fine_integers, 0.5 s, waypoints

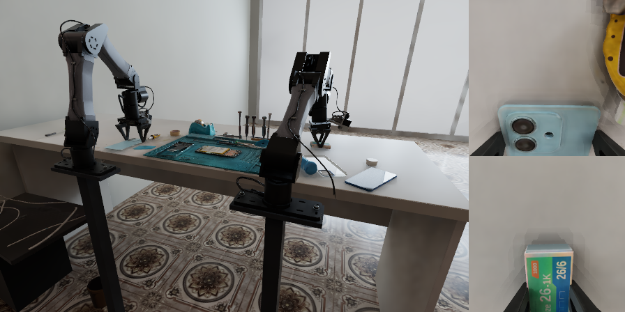R 496 -369 17, 2 -12 -99, -97 -25 1, 35. L 293 369 11, -2 -1 -100, 6 -100 1, 80. Camera -526 -410 316, 87 34 -34, 37 -93 0
49637,-36905,1717,24180,-18694,1447,3508,29350,36875,1144,31295,968,-332,7986

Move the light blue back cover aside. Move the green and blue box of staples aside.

48055,-32335,6952,24435,-19169,2896,2170,25472,36498,9304,31313,707,-232,7250
